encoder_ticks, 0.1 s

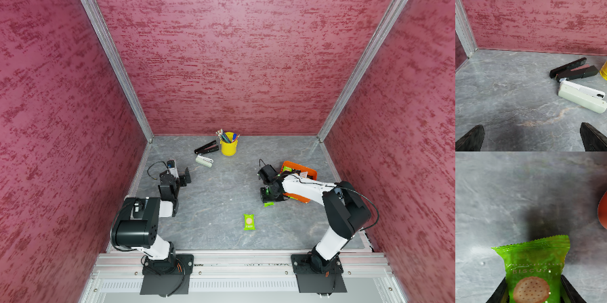R joints 33 99 59 -41 4 28, 281 -141 32, 17 1 -99, 8 -100 0, 41. L joints 0 89 21 52 -2 -4, 397 315 115, 96 5 -28, 7 -100 5, 92. Camera -131 74 893, 64 -1 -77, -1 -100 1
2418,3175,2716,1584,2096,2365,41,2052,3062,2288,2640,2021,2004,92

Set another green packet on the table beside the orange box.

2425,3199,2711,1602,2093,2366,40,2052,3062,2288,2640,2021,2004,92
